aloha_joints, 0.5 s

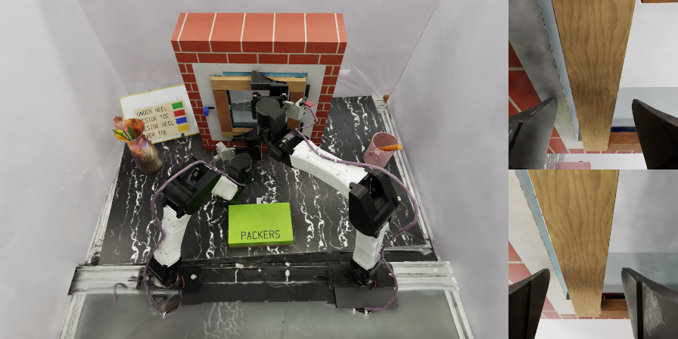R joints 42 105 89 15 46 91, 475 5 368, 100 -6 0, 0 -1 -100, 79. L joints -39 126 57 69 -35 -90, 473 12 132, 100 -6 0, 0 0 100, 80. Camera -179 -1 964, 52 3 -85, -1 -100 -4
[-0.678, 2.195, 0.991, 1.201, -0.615, -1.570, 0.89, 0.741, 1.834, 1.552, 0.268, 0.811, 1.583, 0.88]

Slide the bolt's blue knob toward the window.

[-0.707, 2.155, 0.933, 1.234, -0.643, -1.563, 0.89, 0.776, 1.786, 1.486, 0.316, 0.844, 1.574, 0.89]
